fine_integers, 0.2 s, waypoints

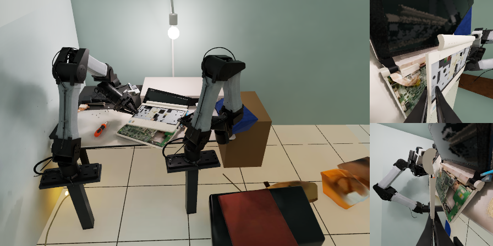R 147 -206 98, 49 86 -15, 8 -21 -97, 3. L 286 -19 72, -36 -71 -60, -47 -41 78, 16. Camera -758 -60 725, 81 -15 -57, -18 -98 0
14709,-20609,9837,-17224,3019,-5112,298,28614,-1893,7246,20816,-7659,-1243,1594

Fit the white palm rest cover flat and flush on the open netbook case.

14716,-20617,9828,-17228,3017,-5119,0,28583,-1885,7269,20819,-7589,-1331,1096
